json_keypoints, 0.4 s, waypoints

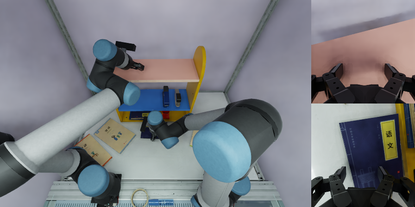R 316 41 44, 21 1 -98, 95 -24 20, 62. L 519 153 432, 65 -23 -73, -34 -94 0, 78. Camera -133 32 898, 64 1 -77, 0 -100 -1
{"right": {"points": [290.6, 40.6, 161.7, 276.7, 51.5, 36.1, 354.6, 31.4, 52.6]}, "left": {"points": [441.2, 180.6, 519.4, 502.5, 106.5, 432.5, 535.4, 199.0, 432.3]}}

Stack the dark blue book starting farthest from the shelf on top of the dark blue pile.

{"right": {"points": [290.2, 42.8, 140.5, 276.7, 52.9, 14.8, 354.6, 33.0, 31.7]}, "left": {"points": [441.3, 179.6, 511.4, 500.7, 106.5, 422.5, 533.8, 198.4, 422.7]}}
